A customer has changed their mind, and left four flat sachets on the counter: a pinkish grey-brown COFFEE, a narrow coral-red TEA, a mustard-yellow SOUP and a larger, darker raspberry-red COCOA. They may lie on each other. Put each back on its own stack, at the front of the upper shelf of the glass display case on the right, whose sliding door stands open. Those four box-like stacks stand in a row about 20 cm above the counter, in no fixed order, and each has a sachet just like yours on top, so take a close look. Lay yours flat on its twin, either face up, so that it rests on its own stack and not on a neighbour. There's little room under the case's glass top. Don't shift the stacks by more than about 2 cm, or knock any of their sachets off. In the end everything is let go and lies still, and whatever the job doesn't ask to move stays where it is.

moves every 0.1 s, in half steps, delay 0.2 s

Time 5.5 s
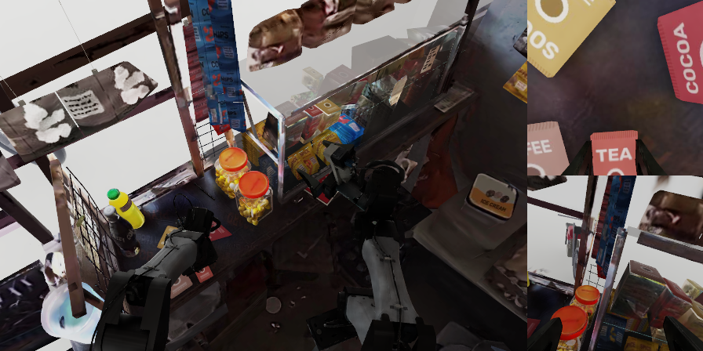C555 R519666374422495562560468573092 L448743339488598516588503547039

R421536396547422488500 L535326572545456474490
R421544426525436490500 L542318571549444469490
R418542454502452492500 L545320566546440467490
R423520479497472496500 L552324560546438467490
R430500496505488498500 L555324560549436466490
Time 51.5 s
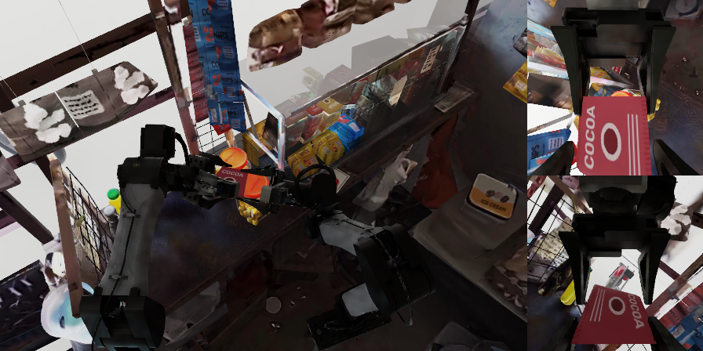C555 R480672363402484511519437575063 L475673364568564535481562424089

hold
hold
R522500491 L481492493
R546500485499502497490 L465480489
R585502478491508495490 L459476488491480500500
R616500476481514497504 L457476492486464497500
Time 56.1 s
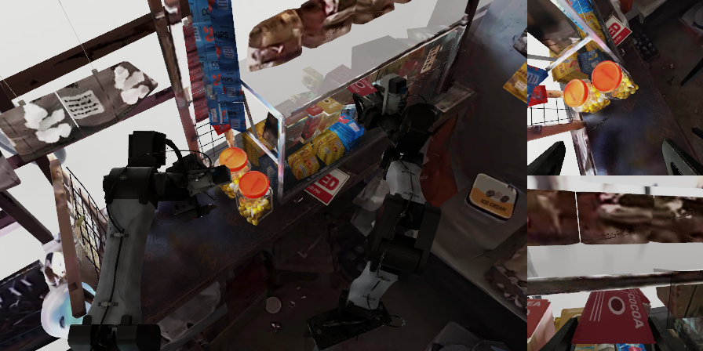C555 R559658430456492589590499544063 L465672358549575543523537410089

R486508554
R490510542498504499504
R497510523
R501508512500502500490
R504506506
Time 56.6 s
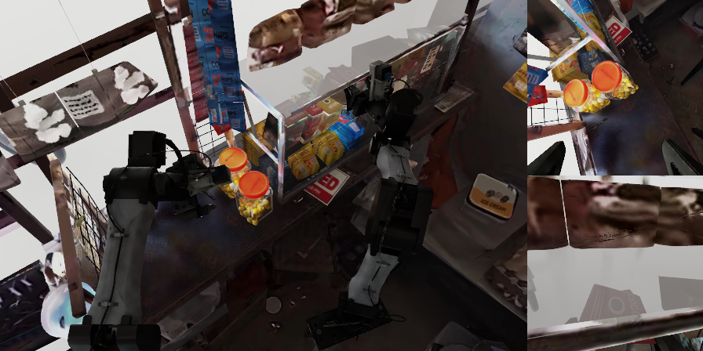C555 R555659440457492590590498543063 L465672358549575543523537410089

R502506505499500502504
R503504504
R501504503500500500490
hold
hold
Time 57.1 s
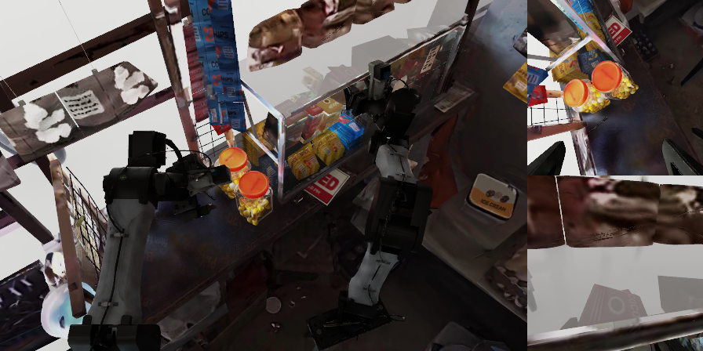C555 R556659440458493590591499542063 L465672358549575543523537410089

R500500500500500500504
hold
R500498500500500500490
R500500500500500500514
R500498500500500500511
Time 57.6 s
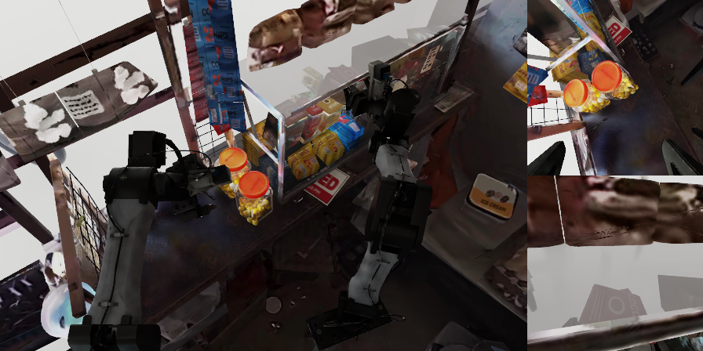C555 R556660441458493590591499542063 L465672358549575543523537410089

R500500500500500500507
hold
hold
hold
R506500483
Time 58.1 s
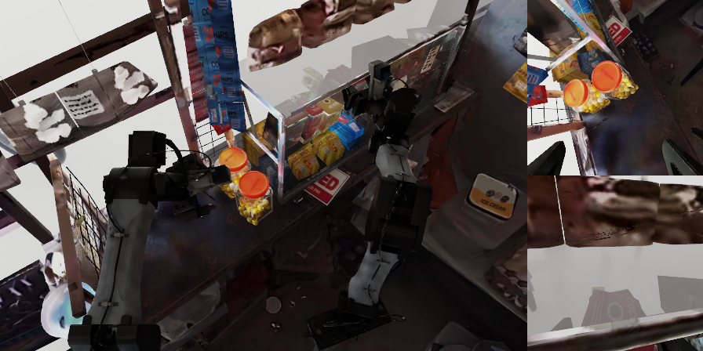C555 R556659441458492590591499542074 L465672358549575543523537410089

R515498467
R527500439
R533498414
R541496389498490499500
R540498374496480498500
R523512384492456498512
R503526398486436497512
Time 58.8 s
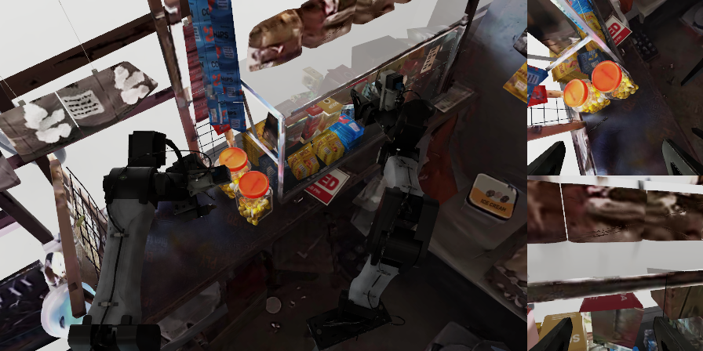C555 R565659427459493591591498541074 L465672358549575543523537410089

R484536418481426497513
R477536432480428499507
R477522452489446499500
R481512463496464498500
R487506473498480499500
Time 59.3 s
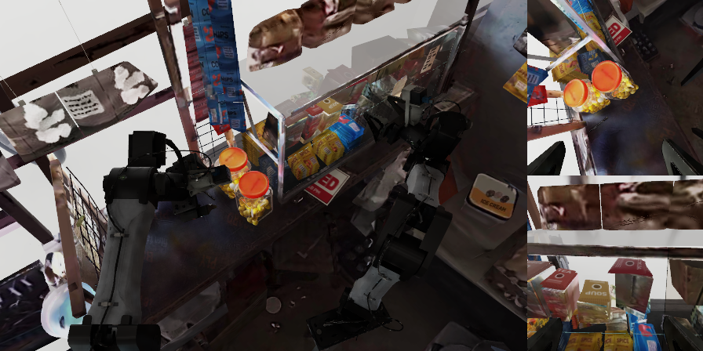C555 R567662415432499573573502568092 L465672358549575543523537410089

R494502481500488500500
R500500487500492500500
R501504489497494501500
R502506492
R502504496
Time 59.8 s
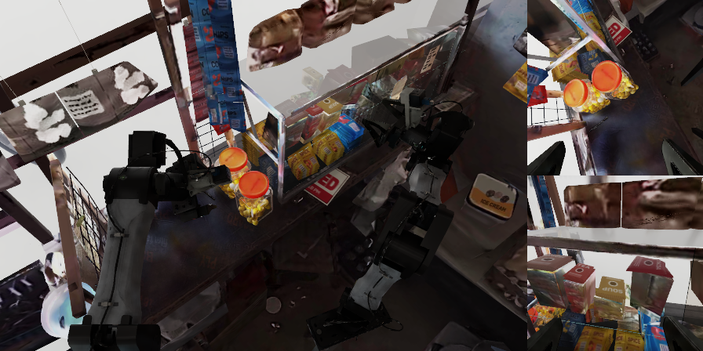C555 R565662412426499567567501574092 L465672358549575543523537410089

hold
hold
hold
hold
hold
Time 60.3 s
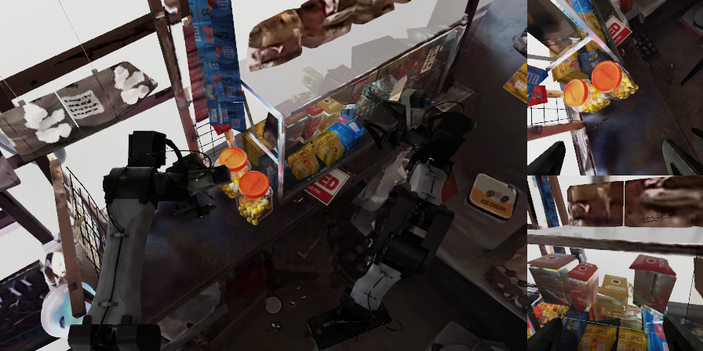C555 R565662411425499566566502575092 L465672358549575543523537410089

hold
hold
hold
hold
hold
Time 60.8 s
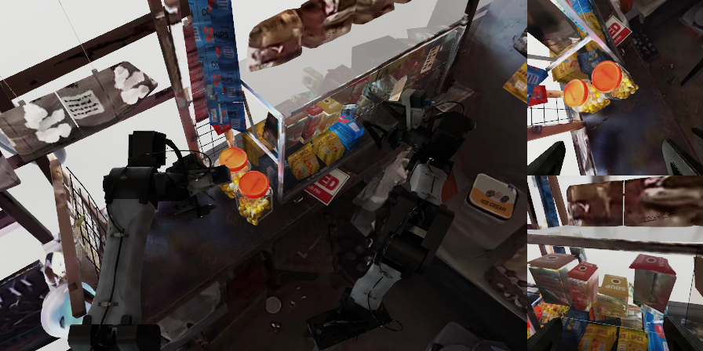C555 R565662411425499566566502575092 L465672358549575543523537410089

hold
hold
hold
hold
hold
